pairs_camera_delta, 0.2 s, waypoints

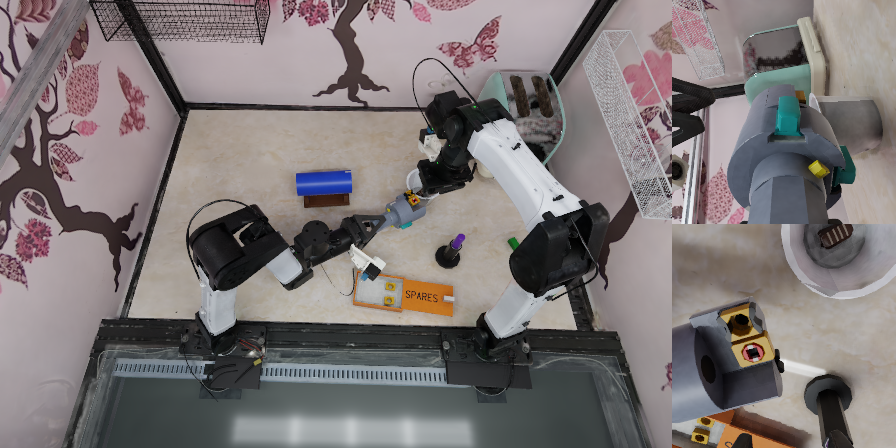R 222 -76 805, -6 40 91, 97 -18 14, 34. L 102 -2 850, 88 -39 27, -11 37 92, 34. Camera 875, -2 -46 -89

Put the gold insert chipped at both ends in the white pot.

R: position x=-22 y=-14 z=+14 rotation rx=+2.7 ry=-6.9 rz=-9.9 grip=+1 | L: position x=+0 y=+0 z=+0 grip=-34
